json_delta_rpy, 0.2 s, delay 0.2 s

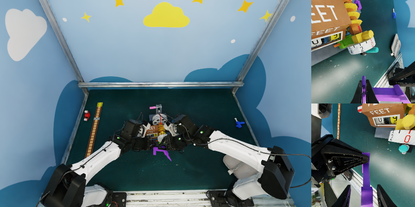R 205 23 166, 3 69 -73, 22 -71 -66, 43. L 237 69 131, 20 -72 -67, -25 -70 67, 4. Camera -112 78 906, 63 -3 -78, -2 -100 2

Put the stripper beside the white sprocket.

{"right": {"position": {"x": 0.4, "y": 0.1, "z": -0.4}, "grip": 0.49}, "left": {"grip": 0.00}}
